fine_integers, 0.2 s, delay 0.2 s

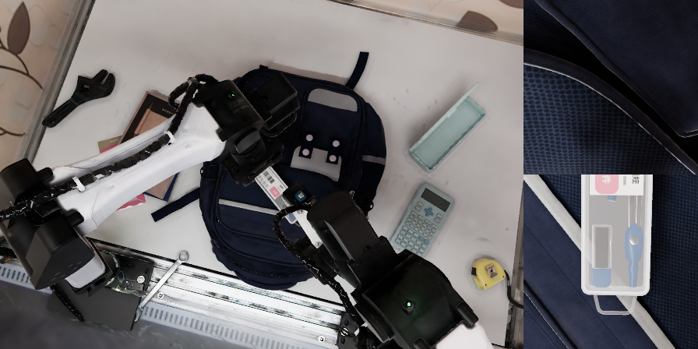R 177 -86 173, 22 30 -93, 81 -59 0, 59. L 270 34 106, -12 -23 -97, 80 -60 5, 39. Camera 154 1 749, 16 4 -99, 24 -97 0
17699,-8643,17340,-26126,-13288,-4953,5945,26973,3360,10632,26614,13222,-3095,3948

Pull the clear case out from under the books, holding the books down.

17769,-8556,17512,-26094,-13273,-5021,6000,26348,3354,8063,26769,13565,-3731,3376
